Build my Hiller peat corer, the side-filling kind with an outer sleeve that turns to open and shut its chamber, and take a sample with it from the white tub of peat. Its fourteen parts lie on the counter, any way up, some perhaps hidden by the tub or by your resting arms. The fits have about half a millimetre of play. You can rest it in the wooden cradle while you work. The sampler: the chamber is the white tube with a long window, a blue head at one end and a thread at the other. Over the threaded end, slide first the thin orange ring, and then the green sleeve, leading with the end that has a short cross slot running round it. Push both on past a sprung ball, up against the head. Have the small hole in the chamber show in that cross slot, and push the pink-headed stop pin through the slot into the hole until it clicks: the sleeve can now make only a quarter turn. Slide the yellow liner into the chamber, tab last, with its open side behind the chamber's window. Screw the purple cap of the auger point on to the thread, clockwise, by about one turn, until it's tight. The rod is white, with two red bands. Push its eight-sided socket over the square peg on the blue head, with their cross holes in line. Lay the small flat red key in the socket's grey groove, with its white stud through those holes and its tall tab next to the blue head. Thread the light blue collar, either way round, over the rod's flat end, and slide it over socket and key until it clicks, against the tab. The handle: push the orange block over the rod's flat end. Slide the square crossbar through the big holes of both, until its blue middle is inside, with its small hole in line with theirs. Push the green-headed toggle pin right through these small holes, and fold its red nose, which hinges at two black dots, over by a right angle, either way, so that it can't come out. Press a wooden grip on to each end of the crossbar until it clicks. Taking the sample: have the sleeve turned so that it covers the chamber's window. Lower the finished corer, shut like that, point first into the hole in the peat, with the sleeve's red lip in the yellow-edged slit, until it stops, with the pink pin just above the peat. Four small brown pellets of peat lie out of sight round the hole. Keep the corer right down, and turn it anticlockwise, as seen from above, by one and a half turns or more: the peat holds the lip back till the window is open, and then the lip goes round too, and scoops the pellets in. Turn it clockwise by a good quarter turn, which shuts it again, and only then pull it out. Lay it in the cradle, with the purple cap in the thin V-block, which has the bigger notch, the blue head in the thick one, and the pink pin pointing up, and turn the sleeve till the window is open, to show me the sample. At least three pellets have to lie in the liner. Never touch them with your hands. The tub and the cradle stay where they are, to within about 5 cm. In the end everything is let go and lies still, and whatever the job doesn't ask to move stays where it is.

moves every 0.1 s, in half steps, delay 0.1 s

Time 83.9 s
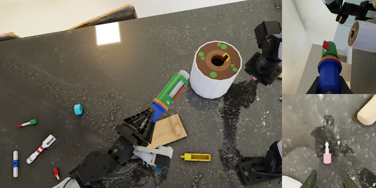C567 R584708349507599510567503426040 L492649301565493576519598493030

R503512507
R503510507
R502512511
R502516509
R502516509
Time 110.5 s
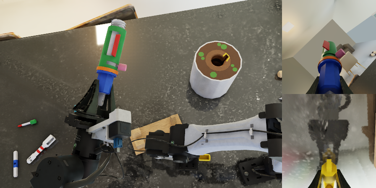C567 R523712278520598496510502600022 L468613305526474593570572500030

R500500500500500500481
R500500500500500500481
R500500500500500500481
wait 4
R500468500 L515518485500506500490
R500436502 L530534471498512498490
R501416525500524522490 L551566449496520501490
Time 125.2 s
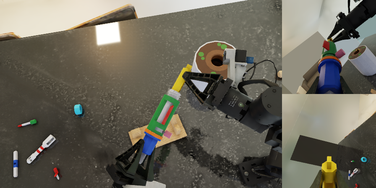C567 R509624315416494554507597522021 L489640279551475583569569478030

R472516456498474498490 L504506501
R472516456498474498490 L502506500
R472516456498474498490 L504506501
R472516456498474498490 L504506501
R472516456498474498490 L504506501
R475514462498476498490 L504506501
R479512470498480498490 L504506501
R482508476498482500490 L502506500
R485506481500486500490 L504506501
R490504488500488500490 L502506500
R491502492500492500490 L502506500
R487504485500490500490 L502506500
R482506476498490500490 L502506500
R484506479498492500490 L502506500
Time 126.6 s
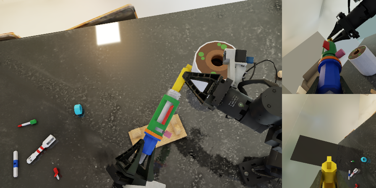C567 R509624315416494554507597522020 L489640279551475583569569478030

R482508476500492500490 L504506499
R479508470500488500490 L502506500
R476510467500488500490 L502506500
R475512462500486500490 L502506500
R472514458498484500490 L504506501
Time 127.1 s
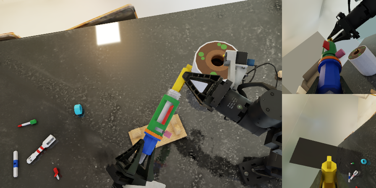C567 R509624315419494558508597521021 L489640279551475583569568478030

R470514455498480500490 L504506501
R470514457498478500490 L502506500
R468516457498474500490 L502506500
R468514457498474498490 L502506500
R468514457498474498490 L502506500
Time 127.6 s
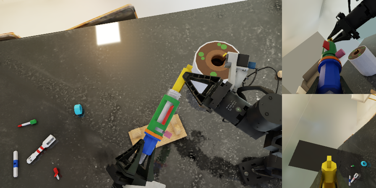C567 R509624315421493561508597521021 L490640278551475582569568478030

R468514457498474498490 L502506500
R468514457498472498490 L502506500
R470514457498472498490 L502506500
R468514457498472498490 L502506500
R477510469498480500490 L502506500
R485506481500488500490 L502506500
R490504488500492500490 L502506500
R495500493500496500490 L502506500
R495502493500496500517 L502506500
R495500493500496500517 L502506500
R495500493500496500513 L502506500
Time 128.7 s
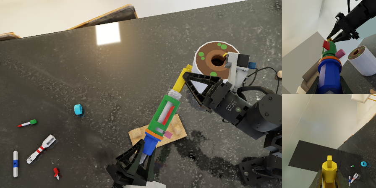C567 R509624315421493561509597522029 L490640278552476582568569477030

R495502493 L496498501
R495502493495496503500 L496498501
R495502493495496503500 L496498501
R496502497494482499500 L496498501
R500502502493468497500 L496498501
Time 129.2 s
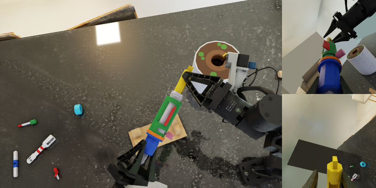C567 R509624315420494560510597523036 L490641278552477582568570477030

R501496504493456497500 L496498501
R499482496494448499500 L496498501
R494482487494442499500 L496498501
R491488482493440495500
R492496480491438492500
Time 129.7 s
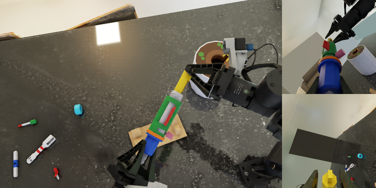C567 R510625319410500543510597521036 L490641278552476582568570477030

R494494480493438493500
R498492481495438493500
R501492482495440493500
R503490482497440493500
R505488483499442496500
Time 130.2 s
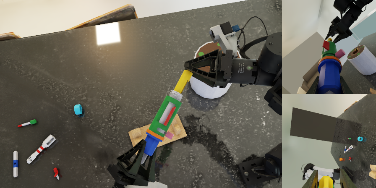C567 R510627319401509511510598516036 L490641278552476582568570477030

R505486483504456501500
R507484483507472503500
R507486485507486503500
R507488495506494503500
R508492502
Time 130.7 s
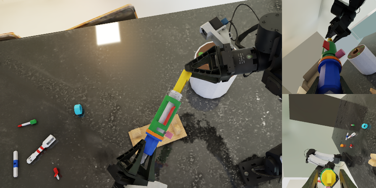C567 R511626316401510490508598518036 L490641279552476582568570478030

R507492503
R506492503
R502494502
hold
hold
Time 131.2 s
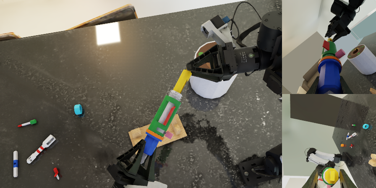C567 R511625316401509489507598519036 L490641279552476582568570478030

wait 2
R503504505496500499500
R507506507492500498500
R505506505494500499500
R500504500
R498502498498498500476
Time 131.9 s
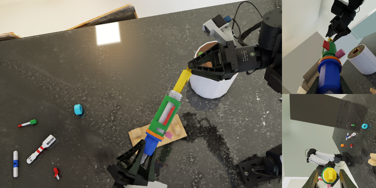C567 R512625317401509490507598517036 L490641279552476582568570478030

R498502498498498500476
R498502498498498500489
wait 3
R495502495
R494502491
R492504488
R491506484
R489506482
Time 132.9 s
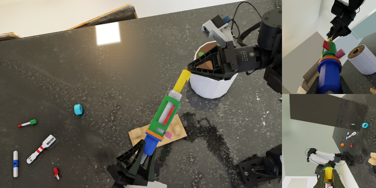C567 R512625317401509489507598517013 L490641278552476582568570478030

R489510482
R492514480
R492518480494504499500
R492520480494504499500
R492520480494504497500
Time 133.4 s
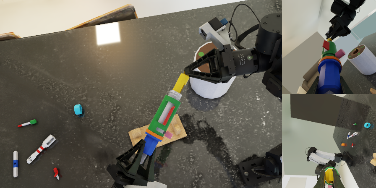C567 R510624314401509488506598519013 L490641278551476582568570478030

R492520480494504497500
R494520480494504497500
R492522478494502499500
R492520480494502499500
R492520480494502497500
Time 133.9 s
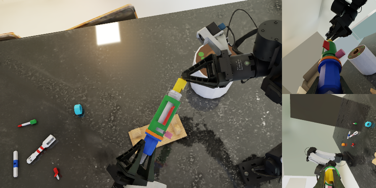C567 R508625311401509489506598519013 L490641278551476582568570478030

R492520480494504497500
R492520480
R494520480
R493520482
R494520480
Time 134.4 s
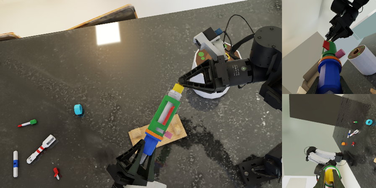C567 R506626309401509489507598518013 L490640278551476582568570478030

R494520480
R493520482
R493520482
R493520482
R496518487
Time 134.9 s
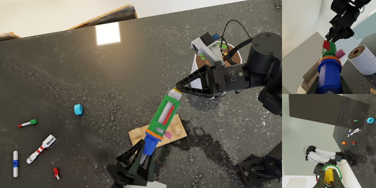C567 R505627306401509488507598518013 L490640278551476582568570478030

R500516492
R501516494
R502516492
R502516492
R501516494
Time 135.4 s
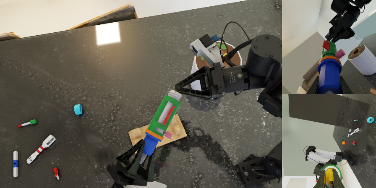C567 R504627305401509490508598518013 L490641278551476582568570478030

R501514494
R499512494
R499508494
R499504496
R499504496
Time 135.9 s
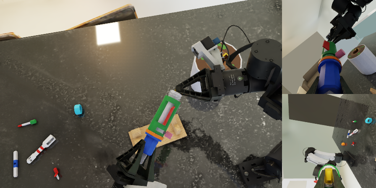C567 R505628305401510491508598516013 L490641278552476582568570478030

R499504496
R499502496
R499502496
R499502496
R499502496
R499502496
R499502496
R499502496
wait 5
R518494522 L500498500491506484490
R536486544 L498498500482510468490
R557496584494522491500 L496498497468518447490
R567500625493550482500 L493494497458522431490
R582516653493578474500 L489490496451526417490
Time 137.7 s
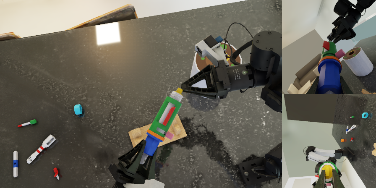C567 R510631309401514490513599506012 L491643278552478582575558468030

R588524664494592466500 L487490495446528410490
R607526659495598460500 L487492495445530408490
R625530655494602456500 L487496495443532407490
R646540640489604451500 L489500494442532409490
R661546627486604448500 L489500494442532409490
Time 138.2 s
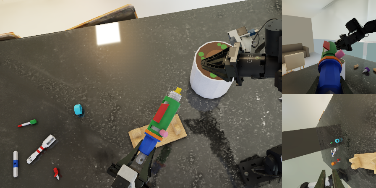C567 R528646335418544535537589473012 L491642277553476582583493444030

R671552607480602447540 L487500495442532409490
R678554590478602447540 L487502495442532409490
R683558566474600444532 L489502496440532409490
R686560548470600443515 L489502496440532411490
R684562530468598443507 L486502497440532411490
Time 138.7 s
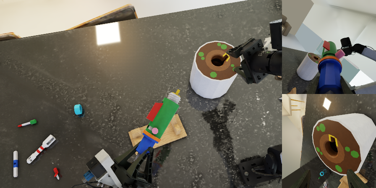C567 R552665345457576550539565435062 L492641275554476581556438445030

R680560517467596441500 L486502497440530411490
R671558499468594437500 L486502497440530411490
R667556488468590435500 L486502499440530411490
R664548475469588427500 L486504499440530411490
R662544464471584421500 L486504499440530413490
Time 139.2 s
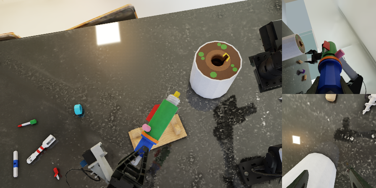C567 R579686340509596525516524404066 L491640274555476580503405470030

R652530462477574418500 L488504500443528418490
R646518461482564415500 L488502500446526422490
R626522472491546431500 L488502500454522434490
R607532482498530447500 L488502500460518443490
R578516495505518462500 L488500500473512462490
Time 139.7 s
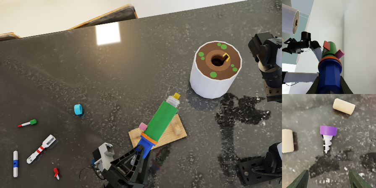C567 R601699330549587493485501401066 L490639274556477580455411505030

R559496501503510472500 L490500500484506479490
R546484507505508476500 L489500502492504490490
R541484508506508481500 L489500502
R539486508505508483500 L489498502
R537486507505506483500 L489498502
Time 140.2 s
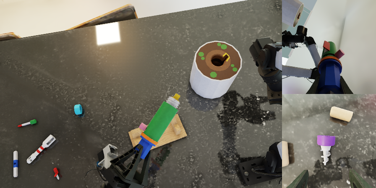C567 R606701329555583492482502402066 L489639274556478580445418515030

R529486506503504484500 L492500500
R521488506502502488500 L496504501
R513492507502502492500
R507494507
R503496507
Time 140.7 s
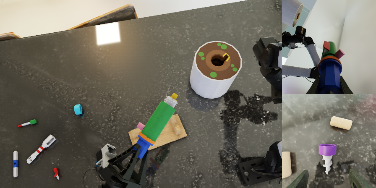C567 R610700329560579491480504402066 L488639274556477580445418515030

R500496508
R499496506
R497496506
R497498504
hold
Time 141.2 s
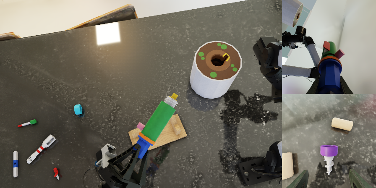C567 R611700330561579491480505402066 L488639274556477580445418515030

hold
hold
R509514498499500494500
R519528498498502487500
R529540489494502480500
R534542474488502477500
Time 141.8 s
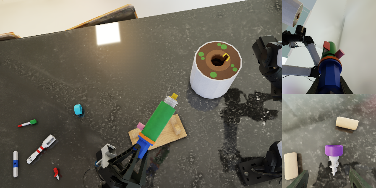C567 R612701333563578494479509403066 L488639274556477580445418515030

R530532469487502481500
R526522472488502488500
R525518476491500492500
R523520474491500494500
R520520471487498495500
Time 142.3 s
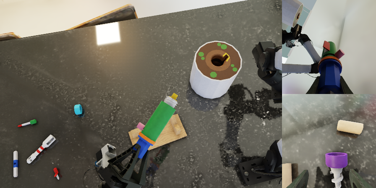C567 R617707332568572492477511403066 L488639274556477580445418515030

R516520472486496497500
R516520472486496497500
R516520472486496497500
R516520472486496497500
R510516471486494497500
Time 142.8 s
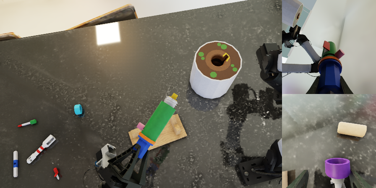C567 R620709332569572492477511403066 L488639274556477580445418515030

R505512473486494499500
R503508474486496499500
R505508476488496498500
R504508478488496498500
R504508478488496498500
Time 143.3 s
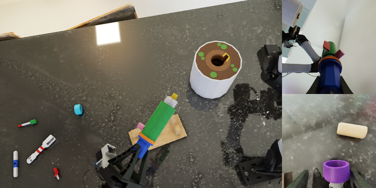C567 R620710331569572491478510403066 L488639274556477580445418515030

R503506482490498498500
R502504488494498499500
R501502494
hold
hold
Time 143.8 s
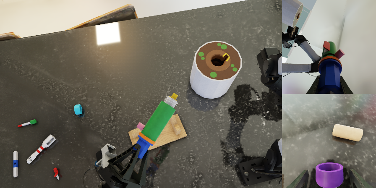C567 R621711328570571489479506402066 L488639274556477580445418515030

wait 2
R500498498
R500498498500500500460
R502498500500500500460
R502498502502500500460
R500498502502500500462
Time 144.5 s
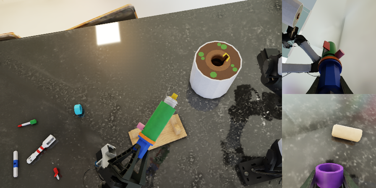C567 R621711328570571489479505402039 L488639274556477580445418515030

R500498502500500500462
R500498502500500500462
R499498504
R499498504
R499498504
R499498504
R499498504
R499498504
R499498504
R499498504
R499498504
R499498504
R499498504
R499498504
R499498504
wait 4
R497466507502498502490
R495432513502496502490
R485414566518482510490
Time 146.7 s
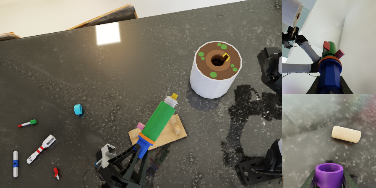C567 R621708328570570488479504402039 L488639274556477580445418515030

R475418615531470518490
R463424639532456523490
R456428644530448522490
R440428639525434519490
R427428635522424514490
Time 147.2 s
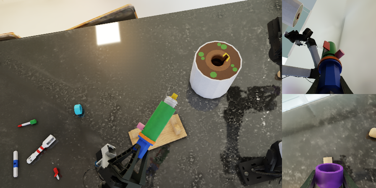C567 R616690354563575520497528404039 L488639274556477580445418515030

R405432622517408507490
R391436611512398500490
R376440592510390490490
R369442578510386482490
R362446559512386472490
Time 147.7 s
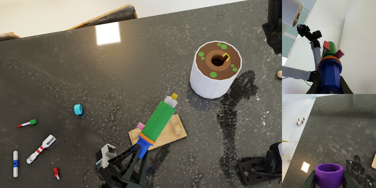C567 R597674379538568562546545423039 L488639274556477580445418515030

R360456540513388464490
R358468519516392458490
R358474505517394452490
R359474491524396448490
R357470480531398445490
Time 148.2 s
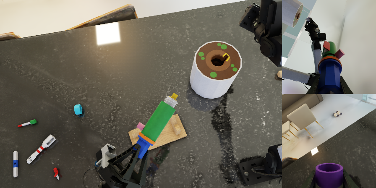C567 R570661389502550587590538477039 L488639274556477580445418515030

R360470465537402444490
R360470454542406441490
R367472441548412440490
R371472432553414439490
R378474417559420440490
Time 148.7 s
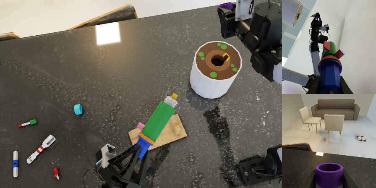C567 R546651384466528590594503535039 L488639274556477580445418515030

R383474410566422442490
R389476399572426445490
R397480392574430445490
R405484382579436448490
R412482375585440451490
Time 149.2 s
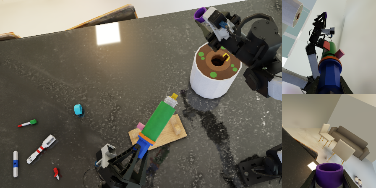C567 R525642369435505576565452559039 L488639274556477580445418515030

R424488369588444454490
R431492364592448457490
R442496358595452461490
R449498354598454466490
R460504352601458471490
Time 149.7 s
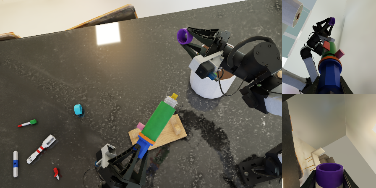C567 R512633347414484549534411531039 L488639274556477580445418515030

R468508351603462475490
R477516357597466482490
R486518365592470487490
R486526385573476490490
R483530399557482491490
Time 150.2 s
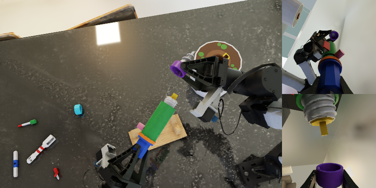C567 R506628322405471516524406476039 L488639274556477580445418515030

R489526433536488495490
R497522461521492496490
R500522482509496496490
R499524484503494494490
R499524484501494494490
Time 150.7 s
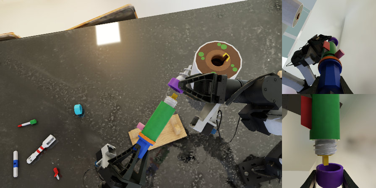C567 R504628313405470506525412459039 L488639274556477580445418515030

R501524486499494494490
R500518488501494496490
R500508492
R499504496
R498504500
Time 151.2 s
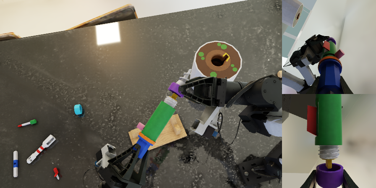C567 R505631311404472503524412459039 L488639274556477580445418515030

R500504500
R500504502
hold
hold
hold
hold
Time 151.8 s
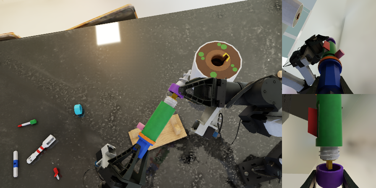C567 R505631311404472503524412459039 L488639274556477580445418515030

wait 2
R499500496
R498502489498502502490
R498502487
R498500489
R498494491501506504490
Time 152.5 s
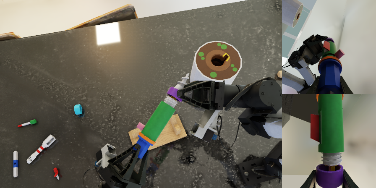C567 R504633309404473502524411461039 L488639274556477580445418515030

R499494496501506504490
R500494500501506504490
R502494502
R504494503
R502496502
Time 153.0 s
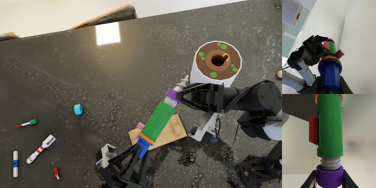C567 R503632308404472503525412460039 L488639274556477580445418515030

R502496502
R502496500
R502496500
R502496498
R502496498
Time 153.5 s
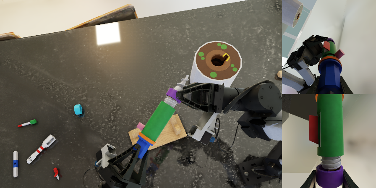C567 R503632308404471504525412460039 L488639274556477580445418515030

hold
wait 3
R498500498
R498500498502500498490
R496502497
R497500495
